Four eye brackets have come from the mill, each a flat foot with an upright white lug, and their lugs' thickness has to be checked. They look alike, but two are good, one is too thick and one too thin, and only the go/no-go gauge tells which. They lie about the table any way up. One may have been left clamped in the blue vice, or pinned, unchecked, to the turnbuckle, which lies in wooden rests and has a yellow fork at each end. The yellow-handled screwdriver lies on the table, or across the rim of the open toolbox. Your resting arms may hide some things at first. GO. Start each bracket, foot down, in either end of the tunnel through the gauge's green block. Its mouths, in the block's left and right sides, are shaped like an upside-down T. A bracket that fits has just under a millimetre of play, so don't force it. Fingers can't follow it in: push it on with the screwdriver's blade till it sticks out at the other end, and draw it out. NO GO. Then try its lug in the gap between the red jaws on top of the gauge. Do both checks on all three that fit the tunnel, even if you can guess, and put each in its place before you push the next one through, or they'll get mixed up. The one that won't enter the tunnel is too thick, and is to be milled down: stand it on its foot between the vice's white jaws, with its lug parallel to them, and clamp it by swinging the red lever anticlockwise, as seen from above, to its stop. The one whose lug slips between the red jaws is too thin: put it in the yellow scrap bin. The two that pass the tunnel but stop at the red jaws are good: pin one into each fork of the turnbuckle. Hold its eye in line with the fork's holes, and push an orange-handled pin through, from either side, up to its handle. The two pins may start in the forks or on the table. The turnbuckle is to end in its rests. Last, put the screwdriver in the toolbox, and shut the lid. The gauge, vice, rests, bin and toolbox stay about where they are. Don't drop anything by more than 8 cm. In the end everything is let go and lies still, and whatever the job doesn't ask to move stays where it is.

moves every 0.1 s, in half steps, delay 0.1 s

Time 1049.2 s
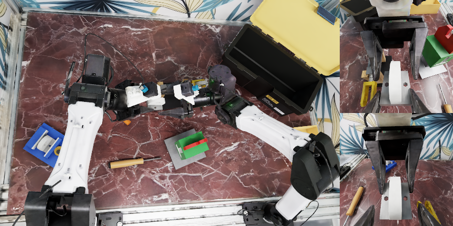C574 R520675300403520486485501599059 L515674299581557513515502401040

L445484477496502498490
L435480475
L414488494498496492490
L397498511501492488490
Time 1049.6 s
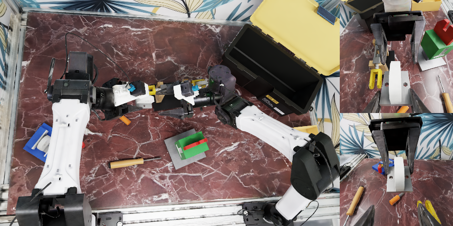C574 R520675300403520485485501599059 L505671300580558516517505402040

L388526539499484484490
L393548555497482482490
R504524506493520478484 L409564570499480480490
R505548512484538455484 L416568580503480480490
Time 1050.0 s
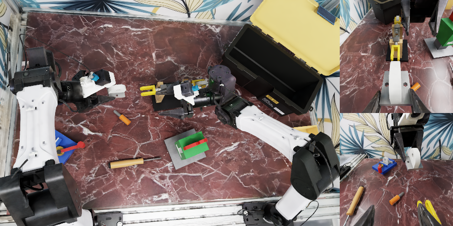C574 R520676300403521486486501599056 L484677308580554526528504404040

R502560500479554433491 L430558577505480482490
R499556486480562419500 L438548573505480482490
R495548476480566413500 L460530550501482482490
R497544476482572411500 L476518533497484480490
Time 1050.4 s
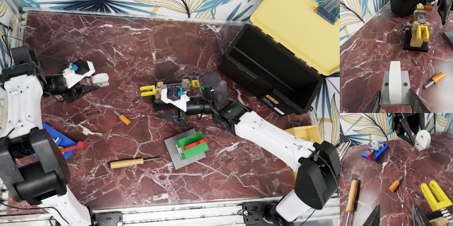C574 R518684297412548501507511599044 L472689320580549535539502408040

R499544476482572413500 L491504516495488484490
R503550474482572413500 L500498506497494486490
R497568480482566419500 L504498498494496490490
R495594480480562421500 L504500494494498490490
